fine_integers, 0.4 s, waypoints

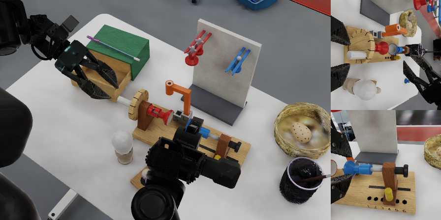R 487 -75 143, 71 22 -67, -66 -11 -74, 33. L 468 184 137, 11 -84 -53, -99 -14 1, 35. Camera 18 -325 967, 47 34 -81, 59 -81 0
48687,-7506,14326,-18455,14972,-5932,3318,46793,18379,13716,17410,-15046,9533,3525

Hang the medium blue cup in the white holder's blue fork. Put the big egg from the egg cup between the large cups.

48337,-7880,14203,-18561,14931,-6101,3830,46340,18203,13636,17383,-14867,9859,7536
